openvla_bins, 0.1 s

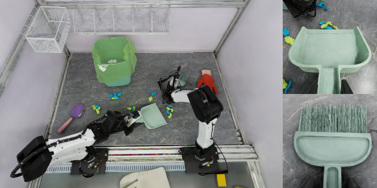R 217 -46 1077, 36 -31 88, 89 40 -22, 46. L -18 152 869, 76 -7 64, 43 79 -43, 26. Camera 935, 1 -48 -88

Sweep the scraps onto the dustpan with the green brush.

128 128 128 128 128 128 117 128 128 128 128 128 128 0
